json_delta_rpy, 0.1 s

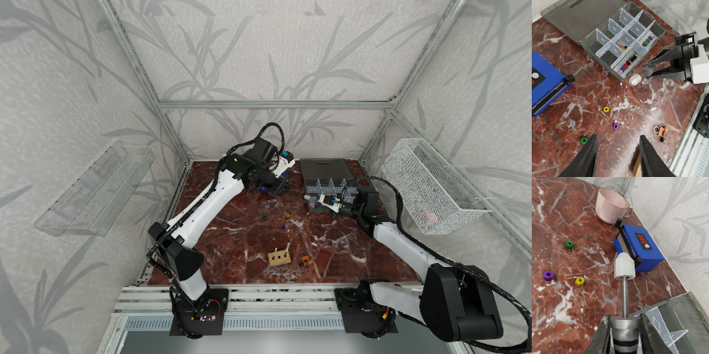R 332 -167 168, 54 75 -38, 82 -36 46, 24. L 330 -9 283, 25 -61 -75, -78 -58 22, 36. Camera -45 55 798, 63 1 -77, 0 -100 -1

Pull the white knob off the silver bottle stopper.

{"right": {"position": {"x": 7.8, "y": 13.2, "z": 12.6}, "rotation": {"roll": -1.1, "pitch": -4.7, "yaw": 6.3}, "grip": 0.00}, "left": {"grip": 0.40}}
